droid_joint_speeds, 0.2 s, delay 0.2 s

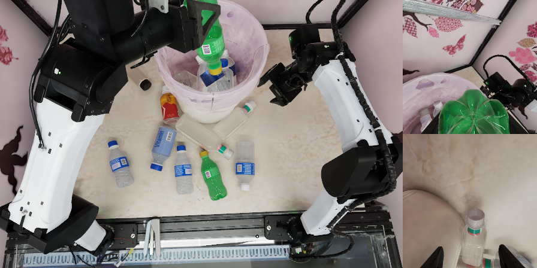R joints 8 121 109 -71 -16 53, 429 -225 114, 9 29 -95, -73 -63 -26, 61. L joints -28 116 140 -42 21 -20, 453 -16 434, 62 -73 -30, -61 -68 42, 57. Camera 155 -2 759, 22 -1 -98, -4 -100 1

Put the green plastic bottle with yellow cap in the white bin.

[0.00, 0.03, 0.03, -0.02, 0.00, -0.03, 0.34, 0.00, -0.03, -0.07, 0.07, 0.00, -0.01, 0.83]
